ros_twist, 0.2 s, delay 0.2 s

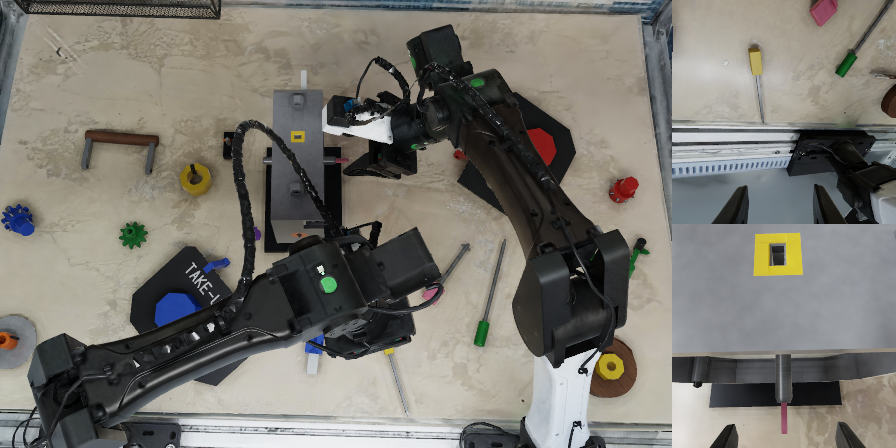R 408 -31 161, -1 70 -71, 100 3 1, 57. L 144 -74 199, -10 -33 -94, 26 -92 29, 34. Camera 33 -11 1002, 30 0 -95, 3 -100 1

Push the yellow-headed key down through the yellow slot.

right_twist: {linear: {x: 0.000, y: 0.000, z: 0.000}, angular: {x: 0.00, y: 0.00, z: 0.00}}
right_gripper: {position: 0.058}
left_twist: {linear: {x: 0.042, y: -0.032, z: -0.134}, angular: {x: 0.25, y: 0.09, z: -0.03}}
left_gripper: {position: 0.034}
